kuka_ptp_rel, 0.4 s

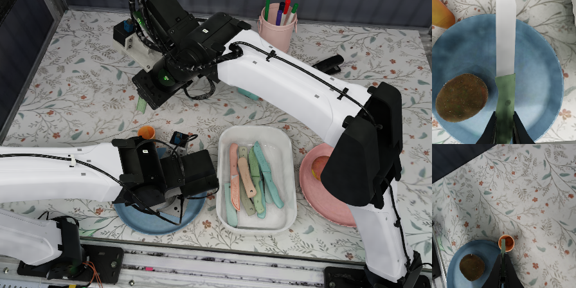R joints 56 125 123 -49 -12 1, 295 180 189, 17 62 -77, 86 -47 -18, 4. L joints -66 76 46 -54 -19 -53, 139 124 62, 33 5 -94, -20 -97 -13, 18. Camera -105 2 703, 50 4 -87, 9 -100 0

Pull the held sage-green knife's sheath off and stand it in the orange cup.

R: PTP_REL {A1 0.66, A2 3.66, A3 3.80, A4 -1.95, A5 1.37, A6 0.46}
R: GRIP(0.0)
L: PTP_REL {A1 2.43, A2 0.05, A3 -0.66, A4 1.30, A5 4.89, A6 -1.22}
L: GRIP(0.0)
